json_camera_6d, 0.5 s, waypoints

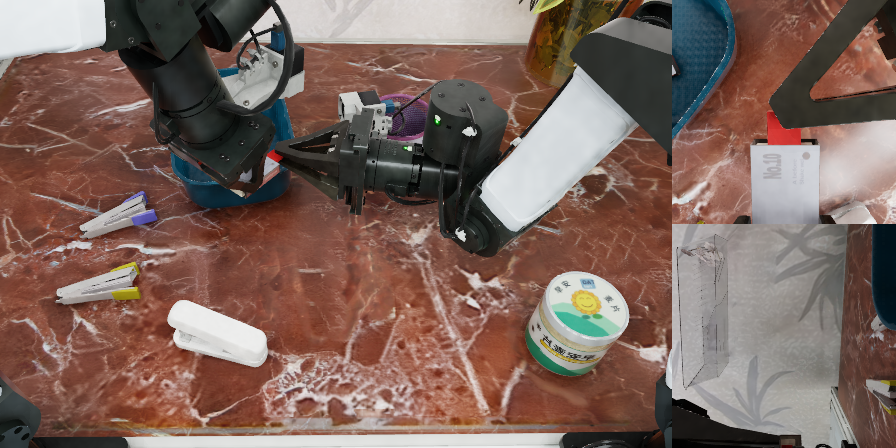R -52 -77 614, -98 -15 10, -2 66 75, 9. L -96 -51 579, 18 43 88, 78 49 -40, 30. Camera 571, 2 -65 -76
{"right": {"position": [-0.052, -0.077, 0.614], "rotation": [0.179, -0.739, 0.649, -0.020, 0.657, 0.754], "gripper": 0.009}, "left": {"position": [-0.096, -0.051, 0.579], "rotation": [0.605, -0.757, 0.247, 0.776, 0.490, -0.398], "gripper": 0.030}}

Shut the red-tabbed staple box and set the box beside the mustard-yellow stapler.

{"right": {"position": [-0.050, -0.076, 0.613], "rotation": [0.187, -0.740, 0.647, -0.023, 0.655, 0.756], "gripper": 0.022}, "left": {"position": [-0.097, -0.050, 0.578], "rotation": [0.611, -0.754, 0.243, 0.770, 0.493, -0.405], "gripper": 0.028}}
